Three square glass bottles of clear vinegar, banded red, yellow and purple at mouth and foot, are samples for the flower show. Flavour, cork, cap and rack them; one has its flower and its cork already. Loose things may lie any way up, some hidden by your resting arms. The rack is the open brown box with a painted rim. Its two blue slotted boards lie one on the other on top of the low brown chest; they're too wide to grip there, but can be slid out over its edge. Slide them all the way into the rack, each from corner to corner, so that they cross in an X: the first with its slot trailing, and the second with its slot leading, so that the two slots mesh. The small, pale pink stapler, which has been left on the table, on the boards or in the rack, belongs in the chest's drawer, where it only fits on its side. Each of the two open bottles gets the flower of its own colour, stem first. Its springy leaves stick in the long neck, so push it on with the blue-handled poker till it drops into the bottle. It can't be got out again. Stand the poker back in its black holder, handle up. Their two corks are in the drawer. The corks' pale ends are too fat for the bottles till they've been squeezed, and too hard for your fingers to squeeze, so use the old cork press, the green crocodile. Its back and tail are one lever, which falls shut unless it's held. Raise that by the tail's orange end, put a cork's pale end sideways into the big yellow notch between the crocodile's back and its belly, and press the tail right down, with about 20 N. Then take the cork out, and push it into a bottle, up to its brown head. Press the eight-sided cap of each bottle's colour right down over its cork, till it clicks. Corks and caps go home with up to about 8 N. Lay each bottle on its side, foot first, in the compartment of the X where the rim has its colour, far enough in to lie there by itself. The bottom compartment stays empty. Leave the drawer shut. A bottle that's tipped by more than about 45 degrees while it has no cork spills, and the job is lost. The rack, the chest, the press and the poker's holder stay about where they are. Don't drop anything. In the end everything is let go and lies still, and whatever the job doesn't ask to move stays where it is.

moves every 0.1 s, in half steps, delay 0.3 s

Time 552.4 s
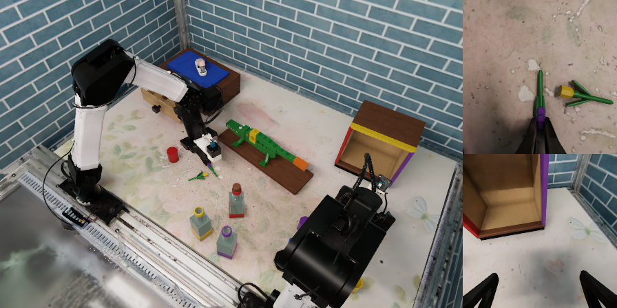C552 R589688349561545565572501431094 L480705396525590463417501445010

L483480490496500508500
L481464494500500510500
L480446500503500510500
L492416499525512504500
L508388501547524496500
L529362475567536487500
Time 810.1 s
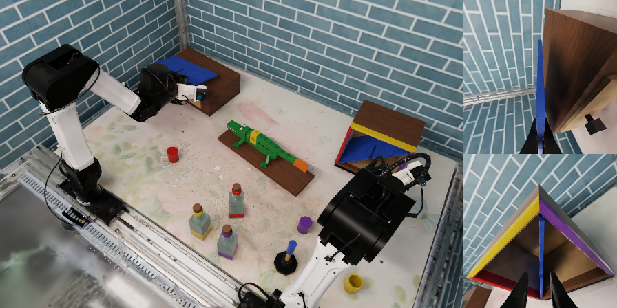C552 R598676372543513589559571461026 L461671459537526589491597476005

R423448474487446409500 L553474450500562497496
R406446478485442396500 L556484421500578497496
R393448488488440390500 L559486382504590495496
R387450492491442391500 L560496354504596495496
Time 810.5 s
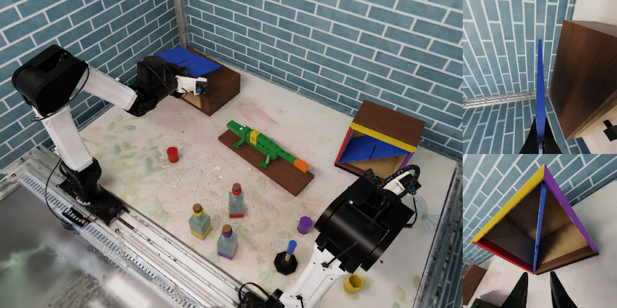C552 R589678364533515593576555464026 L465661458548520585493598481005

R389456496497446392500 L564504339505598494496
R387462497499448395500 L568502336507596493496
R385466504502448396506 L569502338507592493496
R384470506506450398506 L572502339509590491496
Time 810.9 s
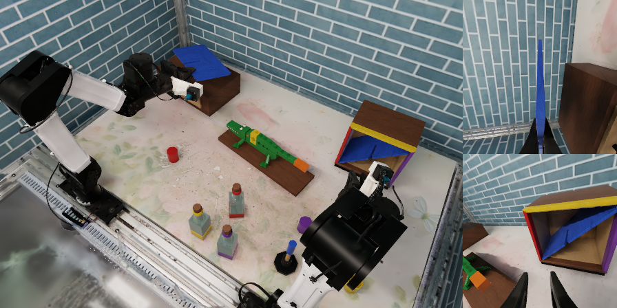C552 R577672362515510598598514484026 L471655445575514564493599487005

R384474506511452399505 L573504337507588493496
R386480505514454402500 L572512343507586493496
R388480508518456401500 L569526355502580496496
R391478509524456402500 L566530369500572500496
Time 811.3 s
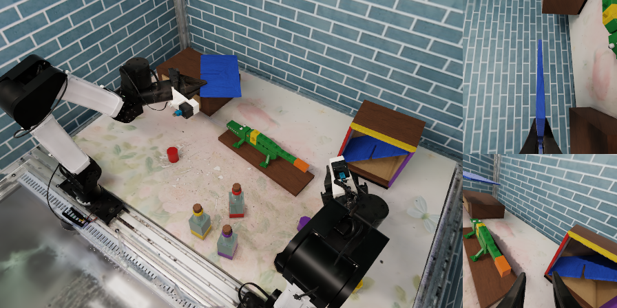C552 R560664362494504600592461508031 L481651424596505528496600495005

R393480512530456405500 L554518390500558500496
R396480515534456407500 L543510405499548498496
R405478518539456413500 L526518430497534502496
R415470521544458420500 L517530448493524507496
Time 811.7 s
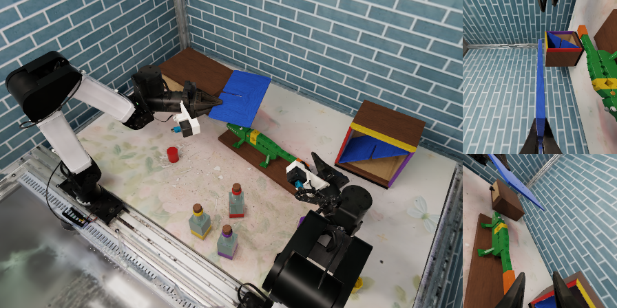C552 R543658364472501596557420518032 L492651404600500491500600500005

R437474525538464436500 L508534470491514511496
R455486530530470452500 L506534484491510511496
R469500532514482475500 L503536490491506511496
R474506533501490492500 L504536492491506511496
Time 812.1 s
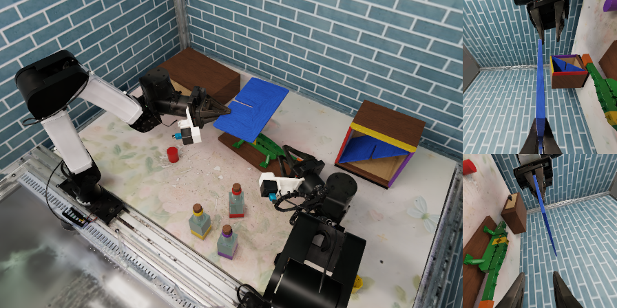C552 R528654367451499587515401507032 L497648393597496474505600503005

R480504524496494501500 L504536492489506513496
R493500517 L504536492489506513496
R503502515495502503500 L503532493491504511496
R504506512493504505500 L501524494493502510496
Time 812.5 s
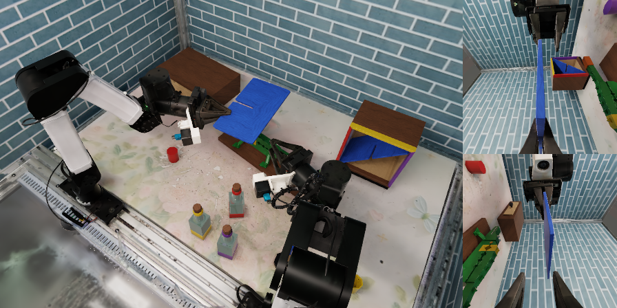C552 R522652370441499581499400498032 L497648392596496473505600503005

R504506512493504505500 L500518497495502506496
R504506512493502505500 L499514498496500505496
R503506510493502505500 L500510500
R501504509495502503500 L498504501
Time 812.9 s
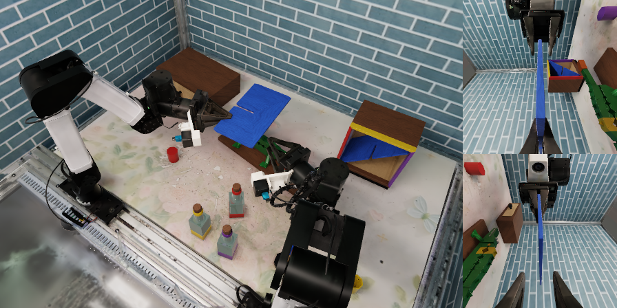C552 R521652371441499581499400498032 L497651392596498471502600500005

R500502503
hold
hold
hold
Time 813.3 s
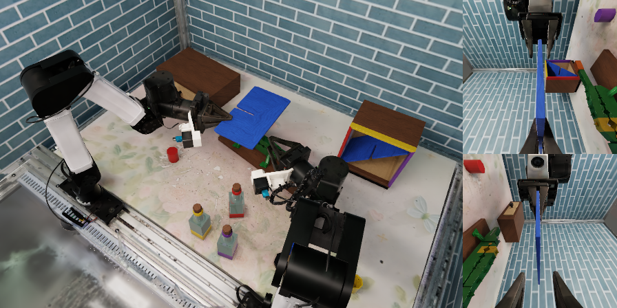C552 R522653372442500581500400500032 L497652392596500471500600499005

hold
hold
R497498510500498500500
R494500519497498500500
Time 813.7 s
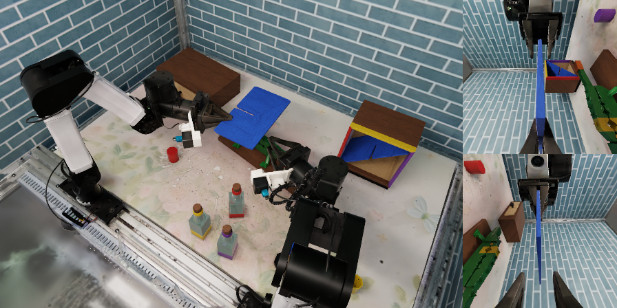C552 R522653372442500581501400501032 L497652392596500471500600499005

R488500531
R484504533498502501500
R480508534
R482508533
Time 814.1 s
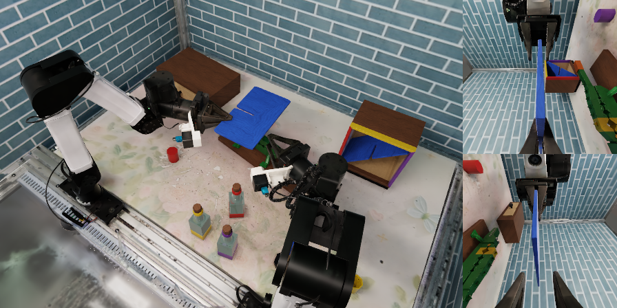C552 R521652375441500581501400501032 L497653392596500471500600499005

R482500530502500499500
R484496526
R490498517
R495502506
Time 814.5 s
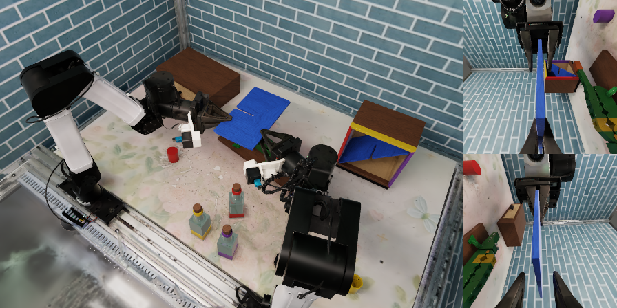C552 R516653380440501580501400503032 L497653392596500471499600498005

R500502503502500499468
R501502502502500499468
R501502502502500499486
hold
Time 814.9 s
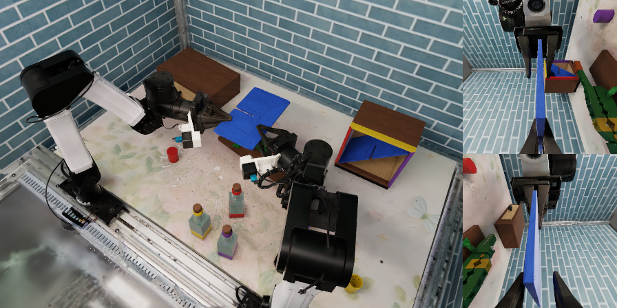C552 R515653382440501580501400502014 L497653392596500471499600498005

hold
hold
hold
hold
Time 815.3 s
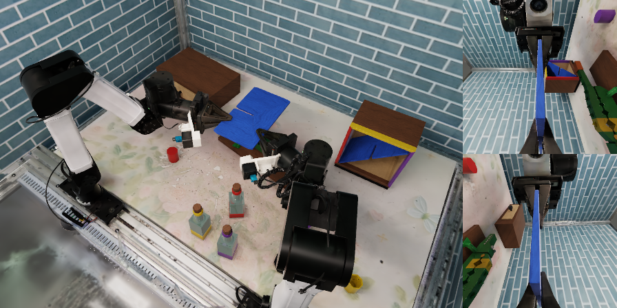C552 R515653382440501580501400502005 L497653392596500472500600498005

hold
hold
L499500498500500500526
L499500498500500500526
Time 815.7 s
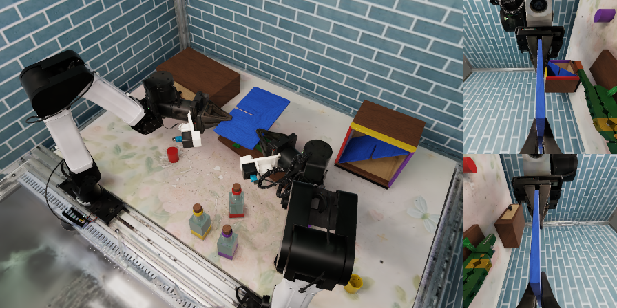C552 R515653382440501580501400502005 L497653392596500472500600498005

R519498496500502500496 L477502502498504501519
R540494494500504503496 L455504505497506502500
R552488487495524513496 L444508515495502503500
R557482479491542526496 L447508523493498505500
R561482454486564539496 L474514533478488513500
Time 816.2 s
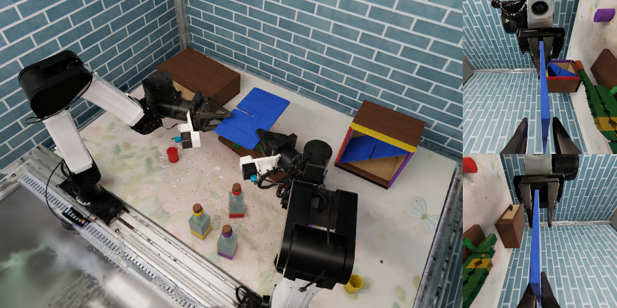C552 R516653382441501581501400502005 L496652392596500471500600500029

R570476433485582548496 L497522544462478522500
R582476419484594550496 L498532563436462534500
R589486415483598552496 L490538583414448541500
R599502412483600552496 L466534590403436542500
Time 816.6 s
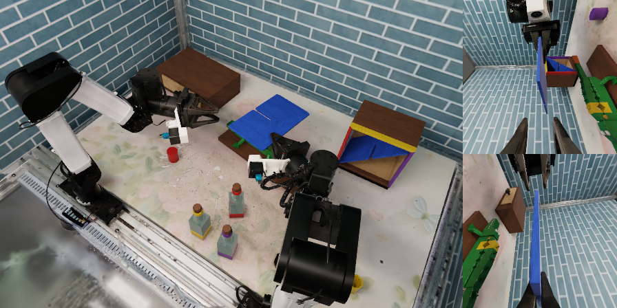C552 R525654378460502592513401508005 L489652395597500474499600498029

R605518410481600553496 L448532589397428541500
R609532412484598553496 L434530579399426537500
R612538413487598554496 L423534572400426535500
R614548419492598555496 L417538566402426531500
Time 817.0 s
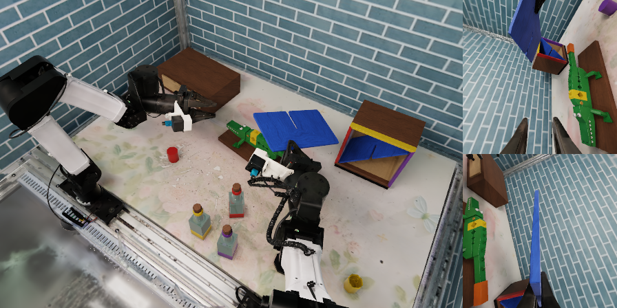C552 R534646365502500600536407499005 L486655404599511495488593464029

R612546423497598554496 L414536561403424530500
R596530449506588550496 L407530556407422524500
R581510472517580544496 L401528551407418522500
R567504501524550527496 L392526548411412519500
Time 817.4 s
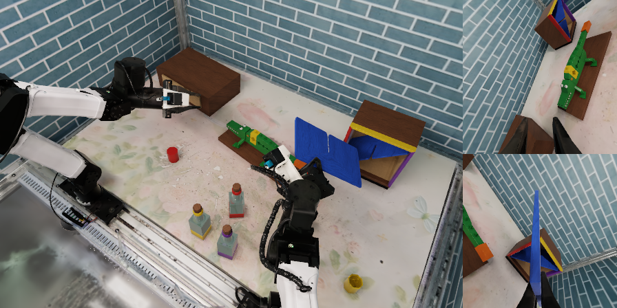C552 R548650353545512589554418484005 L474656414594528521496568427029

R559512517527522510496 L385524542412408518500
R552528517526508501496 L381518536417404515500
R547530518525502497496 L376514529423400513500
R529534521519498496496 L372510520430398513500
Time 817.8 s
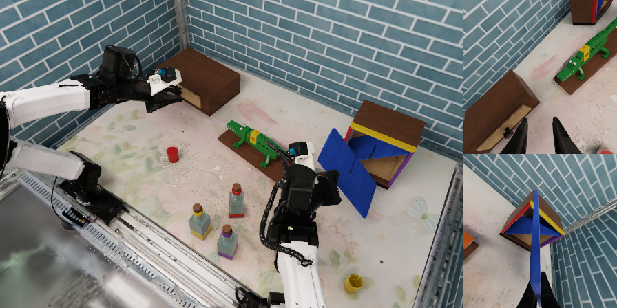C552 R560657351568525569560428466005 L460657423578548540524536410029

R522530521517496496496 L369506512435398512500
R514516517514496495496 L374500502447404511500
R511508512512496496496 L377498492454412511500
R514496517511498495496 L395500484463428509500
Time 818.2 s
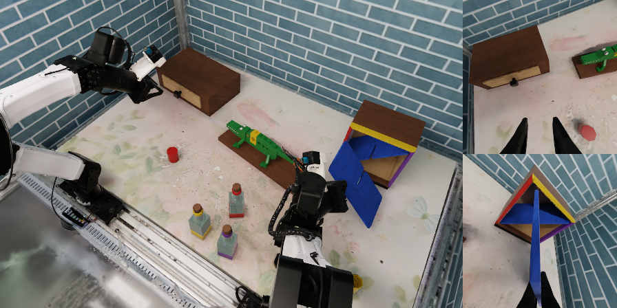C552 R568671352571527564560429463005 L443656428553567552563510423029

R519492523509498496496 L409496479471442508500
R514488520508498497496 L436490482483460504500
R510472517511498495496 L454484486491472501500
R505462514515498494496 L471484494497482500500
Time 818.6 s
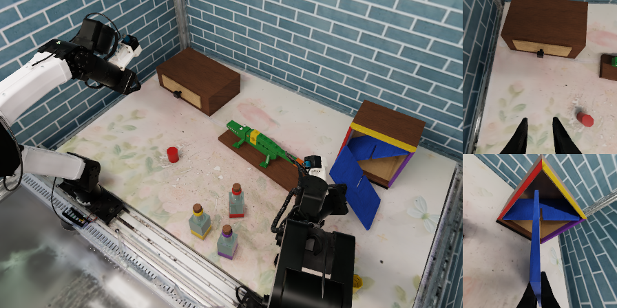C552 R570678354571530564561429465005 L425654428527580554589500455029

R504466512513498494496 L483486500498488501500
R503468510513498494496 L490490503498492501500
R504470509511498495496 L491492504498492501500
R503472508511498495496 L493492505498494501500
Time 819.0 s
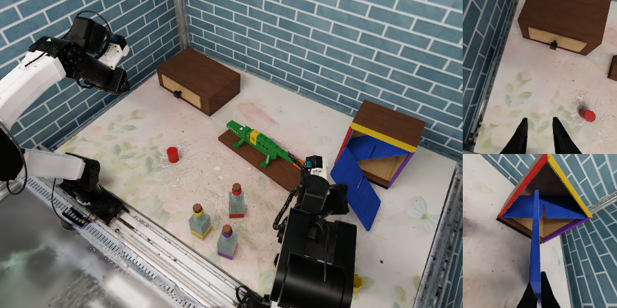C552 R571678355571530563561429465005 L421653426522581554593499463029

R502478506508498497496 L493490505498494501500
R501484504506498498496 L493492505
R501490502 L495498503
R500492500 L497504502
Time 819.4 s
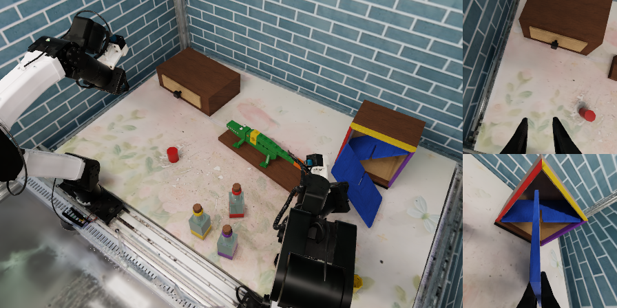C552 R571676356571527565560429463005 L420652426522581554593499464029

R500496500 L498504501
hold
hold
hold
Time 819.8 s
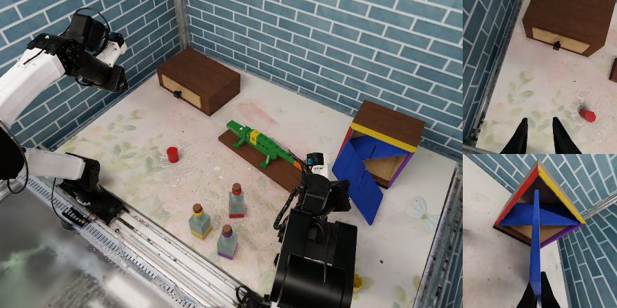C552 R572675356571525566560429462005 L419652427520582554594500465029

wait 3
R504500509
R509498520
R516496530
R518504532496502501496
R511514519494502502496
R506518508494502502496
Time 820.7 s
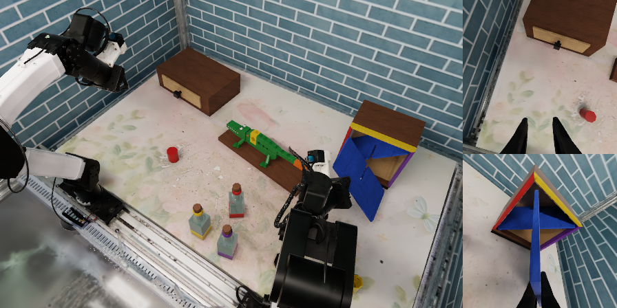C552 R573672359571523566559430460005 L419652427520582553594500466029

R502522499492502503496
R500520497494502502496
R500518497494502502496
R500518497494502502496
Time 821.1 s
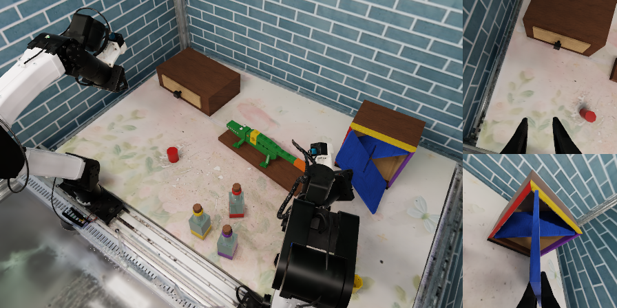C552 R574671362571522566559430460005 L419652427520582553594500466029

R502516496494502502496
R502512496
R502508496
R500506497
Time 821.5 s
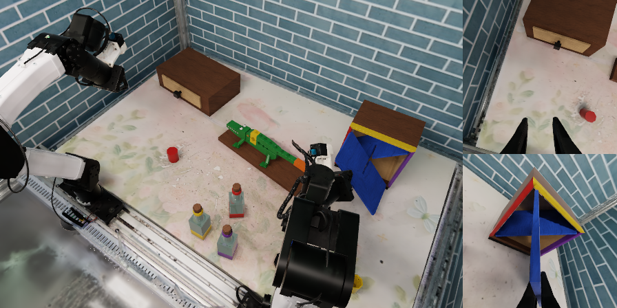C552 R574673362571523566559430461005 L419652427520582553594500466029

R500506497
R502504499
hold
hold
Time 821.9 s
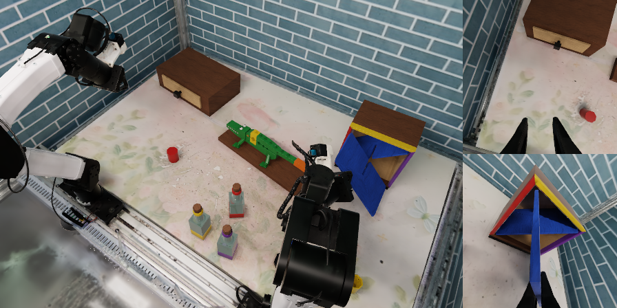C552 R574673362572524565559430461005 L419652427520582553594500466029

hold
hold
R503498505
R505498511
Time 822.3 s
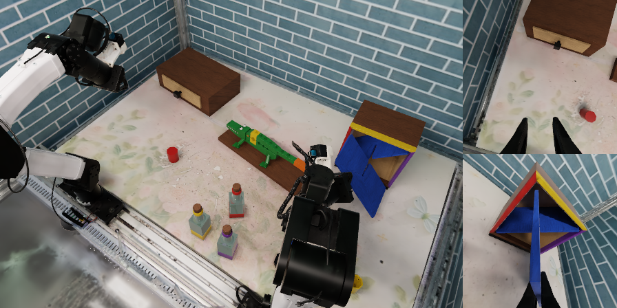C552 R574674361572525565559429462005 L419652427520582554594500466029

R506500508
R503500505
hold
hold
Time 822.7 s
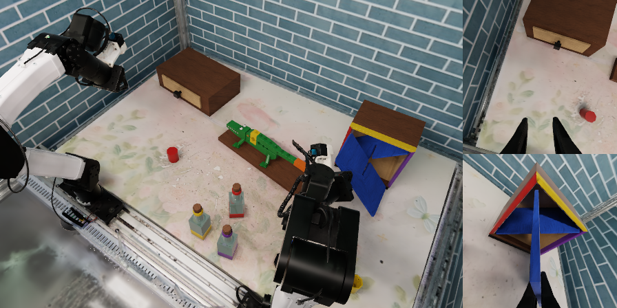C552 R575674363572525565559429462005 L419652427520582554594500466029

hold
R506498505
R508498511
R509496516
R508496519
R508496519
R510498517
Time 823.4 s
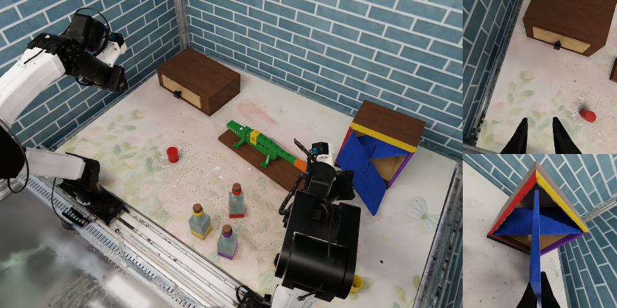C552 R576674364572525564559429461005 L419652427520582554594500466029

R508500519
R507500520
R509498520
R508498519
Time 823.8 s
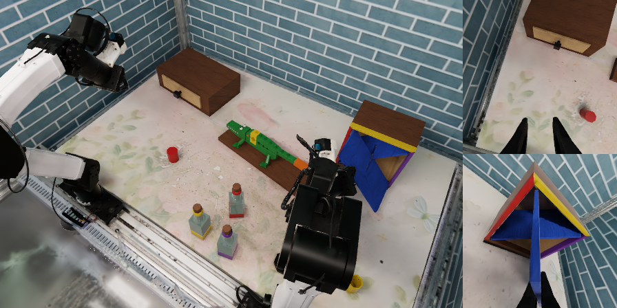C552 R578674366573525564559429461005 L419652427520582554594500466029

R510498517
R510498517
R510496517
R510496517
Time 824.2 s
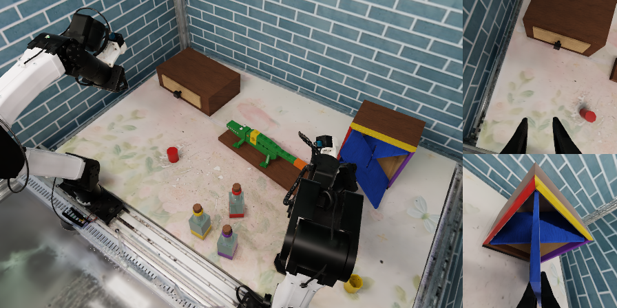C552 R579674369572525564559430461005 L419652427520582554594500466029

R506496513
R503496508
R501496504
R500498503
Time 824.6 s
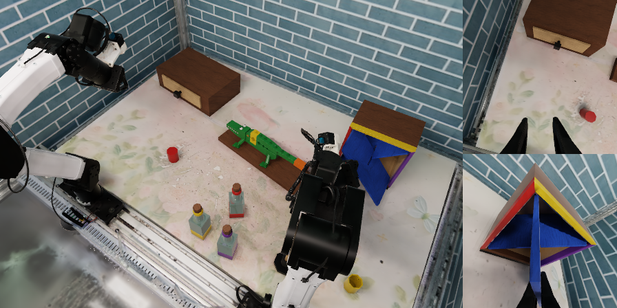C552 R581674371572525564560430461005 L419652427520582554594500466029

R501496504
R501496504
R500496503
R500496503
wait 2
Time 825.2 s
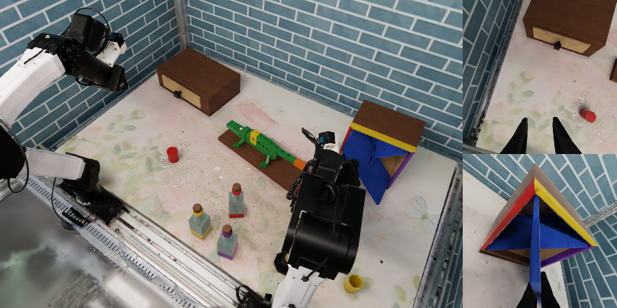C552 R581674372572525564560430461005 L419652427520582554594500466029

hold
hold
R508498514
R515500528500498500496
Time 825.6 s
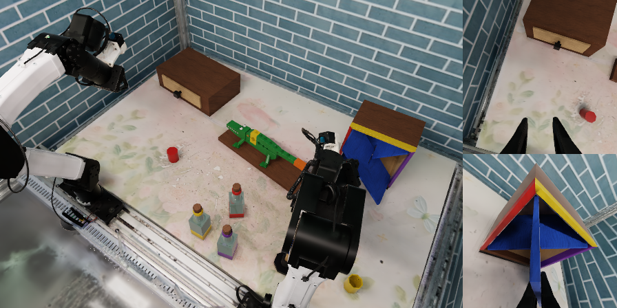C552 R581674372572526565560430461005 L419652427520582554594500466029

R525502541
R529504544
R529504544
R527504542
R527502542
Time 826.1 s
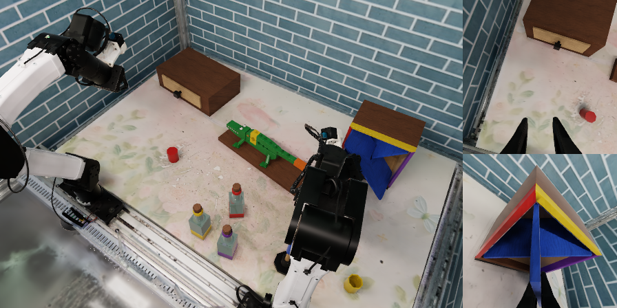C552 R584674376572525565559429462005 L419652427520582554594500466029

R528502539
R524500534
R520500528
R517498520503500500496
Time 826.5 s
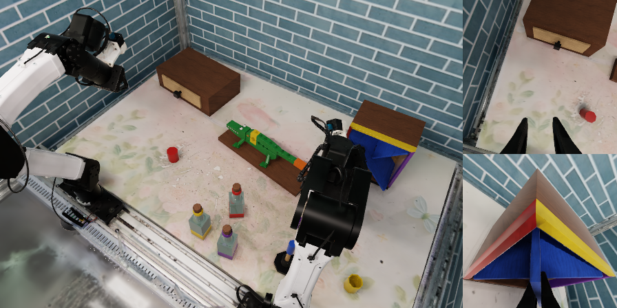C552 R589674384571525565560429462005 L419652427520582554594500466029

R514498520
R509498513
R507498507
R506496508
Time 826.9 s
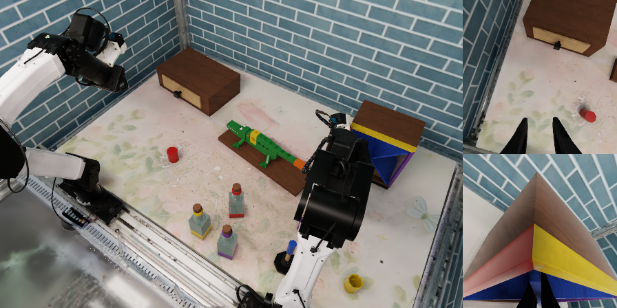C552 R592674388571525566560429462005 L419652427520582554594500466029

R506496508
R507496507
R507498507
R507496507
R506496508
R507496507
R507496507
R507496507
R506496508
R507496507
R507496507502502499522
R507498507502502499522
R506498505503502500517
R499512496
R499506496
